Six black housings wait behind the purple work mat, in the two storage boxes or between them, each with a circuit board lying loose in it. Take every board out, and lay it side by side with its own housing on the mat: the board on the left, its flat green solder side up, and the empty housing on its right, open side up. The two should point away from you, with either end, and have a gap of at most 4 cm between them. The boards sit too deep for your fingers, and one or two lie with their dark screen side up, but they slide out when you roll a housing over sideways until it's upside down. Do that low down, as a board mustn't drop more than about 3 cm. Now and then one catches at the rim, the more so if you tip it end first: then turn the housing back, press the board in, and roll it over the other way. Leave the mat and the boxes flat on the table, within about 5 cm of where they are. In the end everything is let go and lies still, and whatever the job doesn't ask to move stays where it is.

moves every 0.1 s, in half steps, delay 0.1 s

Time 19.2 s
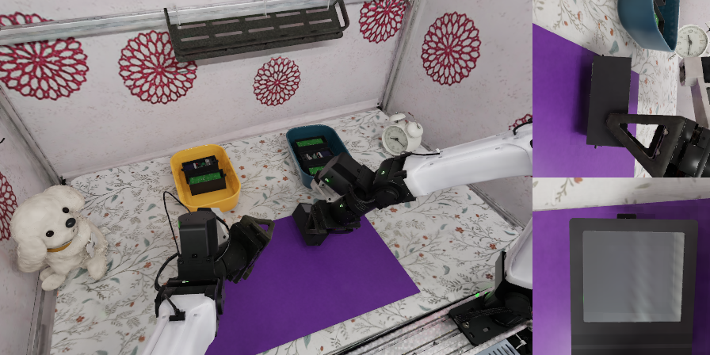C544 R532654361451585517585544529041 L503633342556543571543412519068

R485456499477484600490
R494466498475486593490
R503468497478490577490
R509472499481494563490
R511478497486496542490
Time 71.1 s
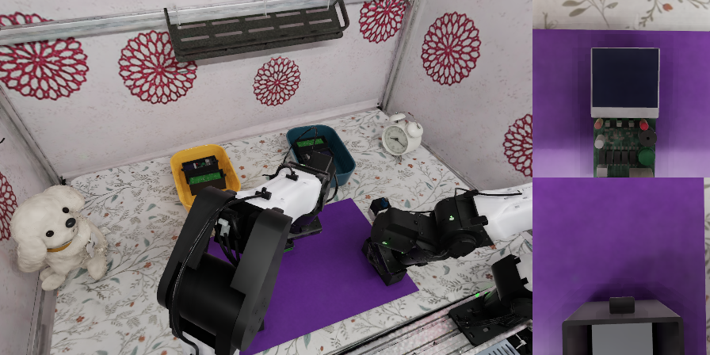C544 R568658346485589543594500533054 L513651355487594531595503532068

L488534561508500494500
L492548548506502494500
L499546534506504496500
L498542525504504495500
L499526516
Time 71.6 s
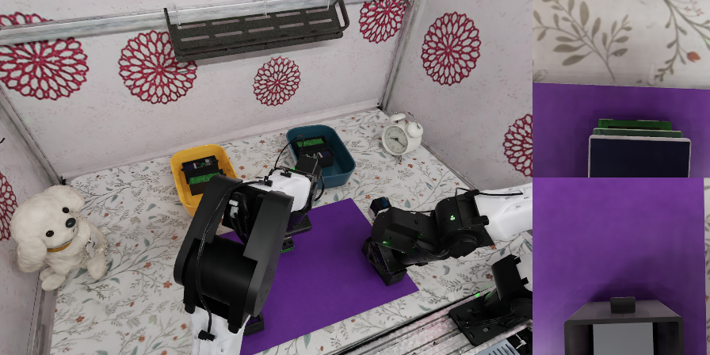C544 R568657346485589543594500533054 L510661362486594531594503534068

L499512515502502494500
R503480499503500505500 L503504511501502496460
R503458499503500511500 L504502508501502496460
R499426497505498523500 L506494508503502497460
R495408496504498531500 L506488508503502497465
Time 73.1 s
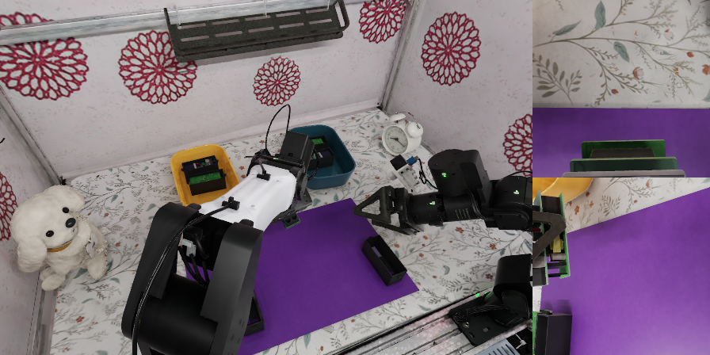C544 R553629352422556529562574525084 L513636366508584554591472530035

R428446514474478584500 L552416526542518406490
R432432515479480588500 L552418526542518406490
R438432515481482587500 L548408527546520406490
R444430515484484585500 L547396529551520403490
R456448513487488570500 L542404527549518405490
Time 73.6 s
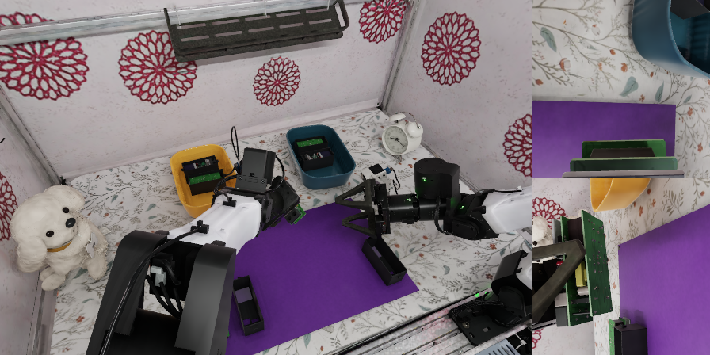C544 R542632358405528516529595506084 L516635367545564563565429525035

R465466509488490555500 L539414523546518406490
R479464499495490540500 L531422521547516410490
R489452494502490532500 L521430513546514414490
R495446490508492526500 L518432508541510429490
R499464491509492518500 L516430508541510442490
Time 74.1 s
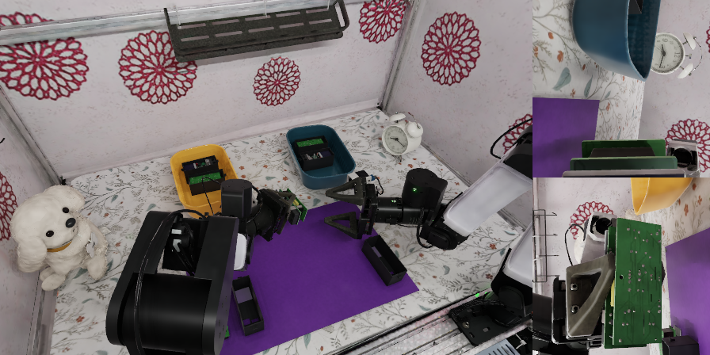C544 R536632361401508513507600496084 L518638369567529568521404519035

R499480491507494511500 L514422503539510460490
R499488491504494508500 L511422497536510474490
R501492492504494506500 L506420496533508484490
R501494492503494503500 L504434495528506491490
R502496494 L502450494523506495490
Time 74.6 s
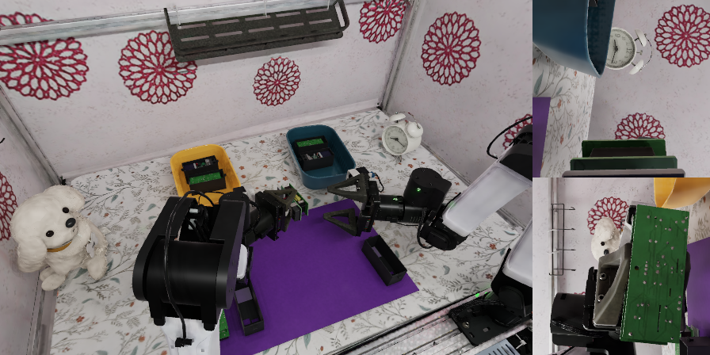C544 R536629360401502511502600498084 L520635371571509570501401511035

L502458494520506496490
L502464494518506498490
L502470494515504499490
L503480497511502499490
L501488498506500500490
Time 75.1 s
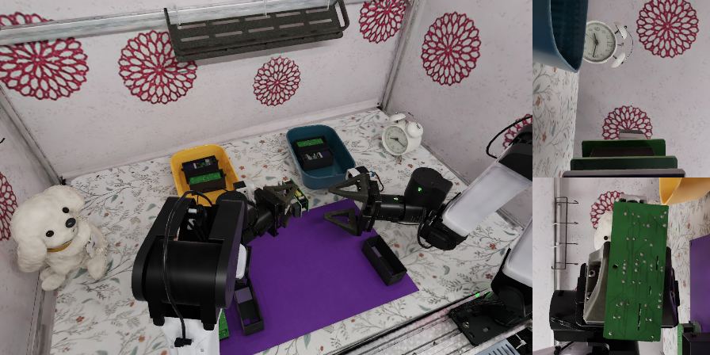C544 R536628360400501509501600499084 L520630370573502568500400504035

L500492500
hold
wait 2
R478514509497504497500
R458526520494508492500
R427522522494506492500
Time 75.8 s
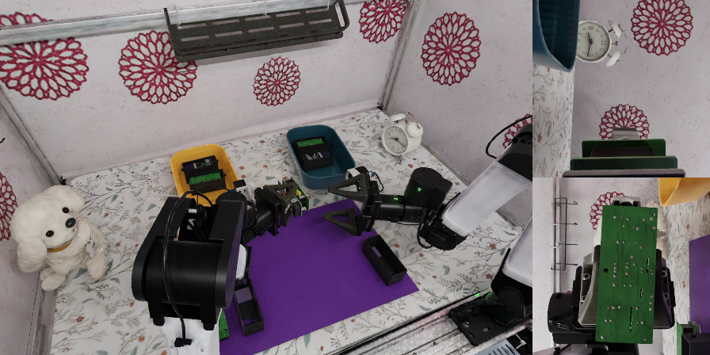C544 R535629361401502510502600498084 L521629370573501568499400502035

R407512519497504495500
R423500510501502498500
R446498503500500500500
R475502500501500498460
R485504501501500498460
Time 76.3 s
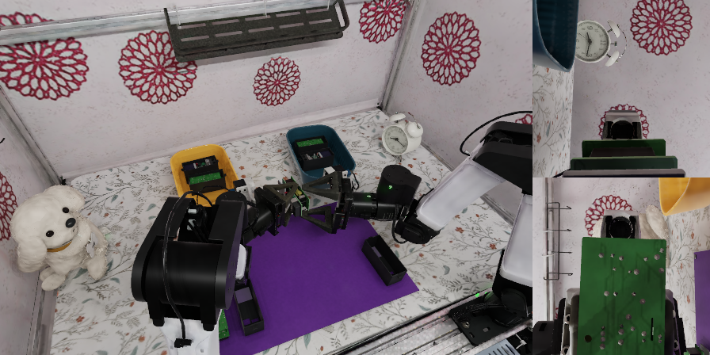C544 R522629362400502510502600498075 L521629370573501568499400502035

R487506500499500497460
R488504498501500498460
R490508499499500497465
R490508499499500497465
R490508499499500497465
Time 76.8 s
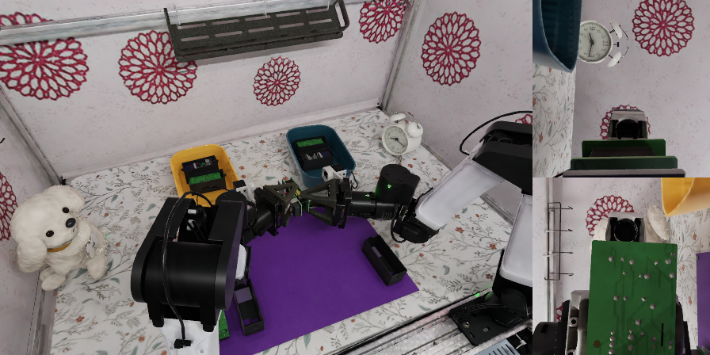C544 R522629363400502510502600498036 L520629370573502568500400503035

R492508499
R496502499500500500490
R503494499501500503490
R503496499 L504498499500500500534
R503496499 L504498499500500500534
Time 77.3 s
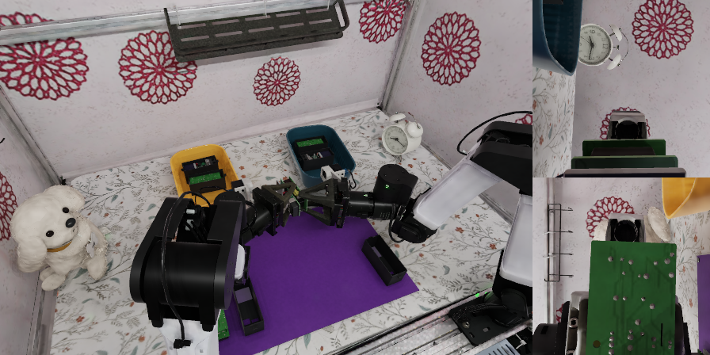C544 R521629363401502510502600498036 L519629370573502569500400503037

R503494499 L503498499500500500529
R504484499504500506490 L497504501
R504478501506500508490 L495508503
R504476501506500508490 L497508503
R504478501506500508490 L499508502
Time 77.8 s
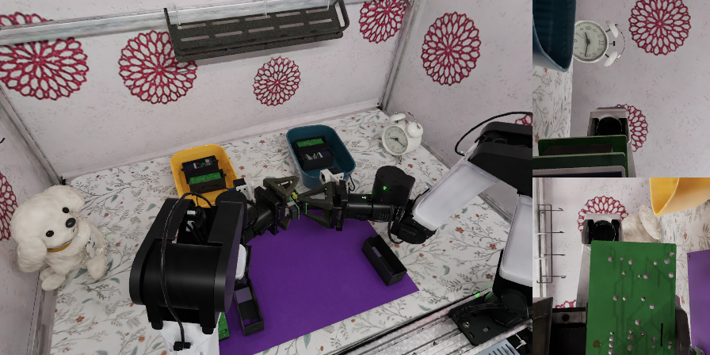C544 R520631362401505510504600496036 L521628370573501568499400501068

R504480499504500506490 L490500480503510505500
R503484499504500506490 L480494458506518508500
R518504489508502484490 L446502448513528525500
R532522479510506465490 L414514448516536541500
R563540464517510436490 L409524469520538553500
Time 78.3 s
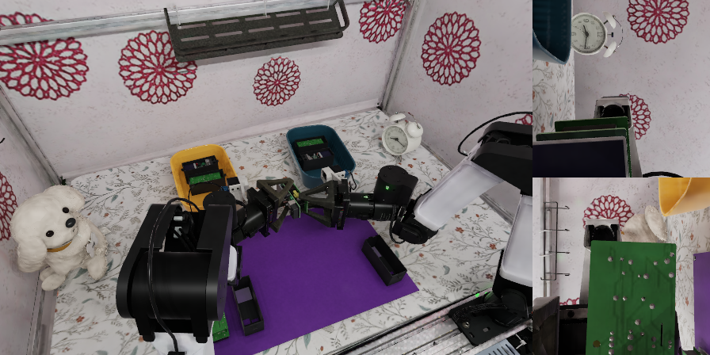C544 R522629362401504510504600500035 L514626366577502564506400496068

R585564455522512415490 L422528487522542560500
R601574450525514401490 L449538495517542556500
R611582451526518391490 L460554493508540551500
R619588453526520386490 L463558483505538548500
R622574457527522387490 L461560483503536547500
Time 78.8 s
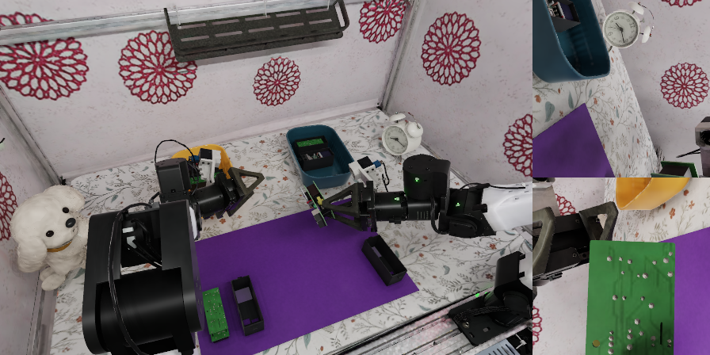C544 R534625352409535521539590519035 L497625371582521553540413472068

R622558459530522392490 L458560482506540553500
R622554465531522394490 L453552482509544560500
R613570466531520396490 L445548488515548568500
R608578469531518396490 L438546490517552575500
R589596473526514405490 L431544498519554580500
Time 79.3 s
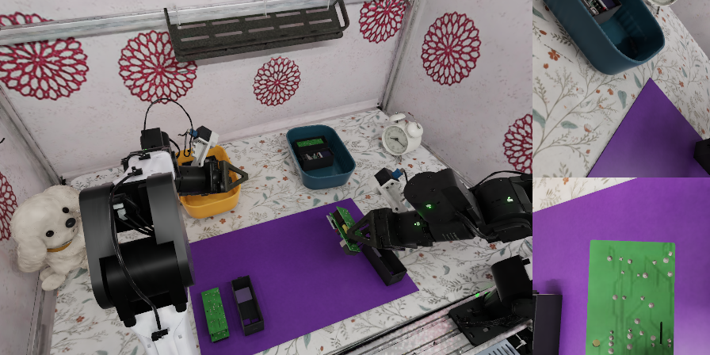C544 R547630338438571535579554531035 L486627378578546542562443447068

R575604477522510415490 L427542505521554583500
R561612493516508434490 L427540509521554583500
R545614505512506447490 L430540514523554584500
R539596515509508461490 L425540521523552584500
R540582518508508465490 L423542527524552584500
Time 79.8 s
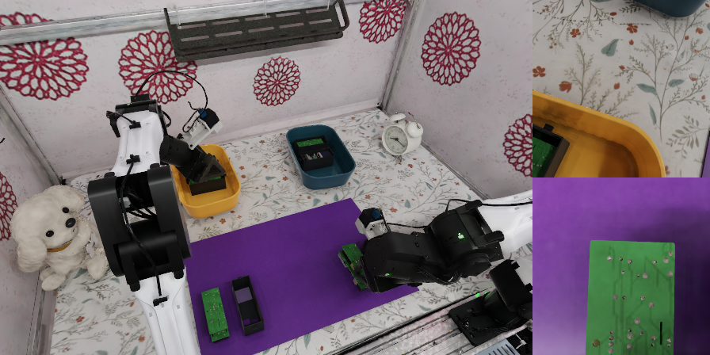C544 R553652331472587540592513536035 L471627389555573540559500419068

R537548517509508473490 L428546539525544576500
R535536514506506477490 L433550547523540569500
R538536513505506479490 L454580537508528545500
R541536510503506478490 L470606526494518523500
R537532508501506479514 L489600507485510508500
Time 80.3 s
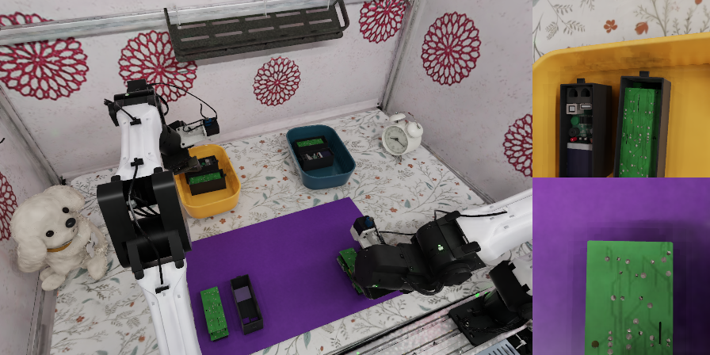C544 R553656332477587543593507536035 L457631399529583547530539413068

R534526505500508481514 L499580497483506501500
R528526503500508481513 L504548493486504497500
R525520500499506483500 L507526492491502497500
R527516501499506483500 L510522489491502495500
R527512503501506484500 L511528487489500494500
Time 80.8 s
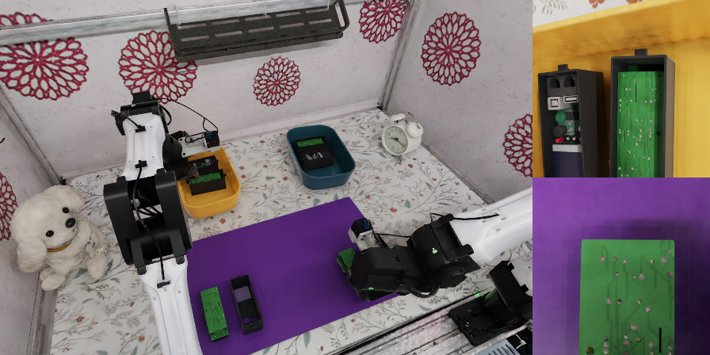C544 R553658332478588543593506536048 L455639401527586544525538411068

R528510503501506484500 L511528485487500494500
R528510503501506484500 L511526487489500494500
R528508503501506484500 L508524488489500494500
R528508503501506484500 L506520489491500495500
R526508504501506485500 L505516491493500496500
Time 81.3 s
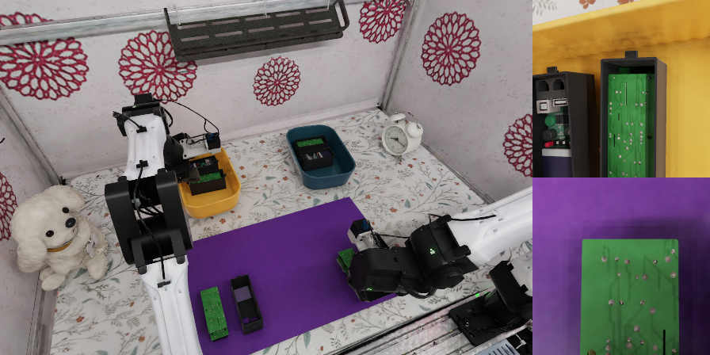C544 R553659332479588543594506535048 L456641400528587541525535410068

R526506504500504487500 L503504497
R524504504501502490500 L502496501
R516502501501500492500 L502494501
R510500501 L501494503
R510500501 L501494504
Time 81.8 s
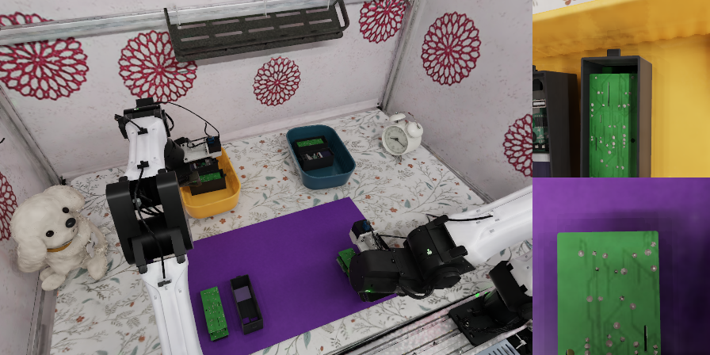C544 R555659332483589543594502533048 L457643398529587539526532409068

R508502501 L499494504
R506502500 L499494504
R506502502 L499496502
R506502502
R506502500
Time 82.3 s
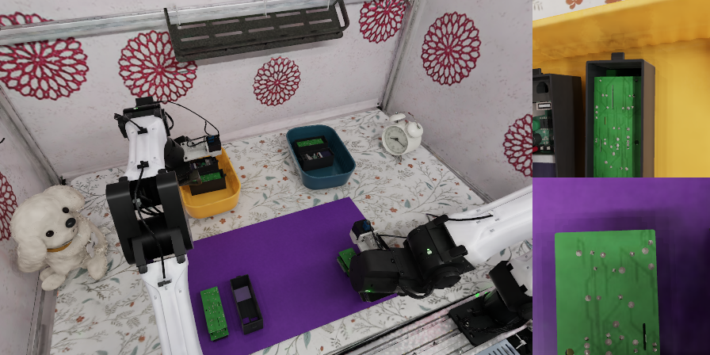C544 R555659332484589543594501533048 L457642399530587539525533409068

R506502500
R506502500
R504502501
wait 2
L507510511500498500500
L515520520500496500500
